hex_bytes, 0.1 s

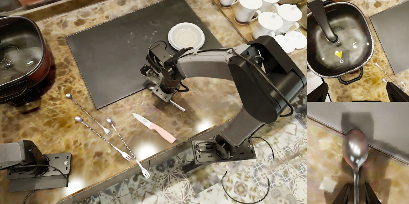R 43 699 338, -12 99 9, 62 0 79, 25. L -441 398 347, -5 89 45, 100 2 7, 92. Camera 713, 0 91 40, 100 0 0

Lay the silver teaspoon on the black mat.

7FE7FB7FE800800800B86800800800800800800000
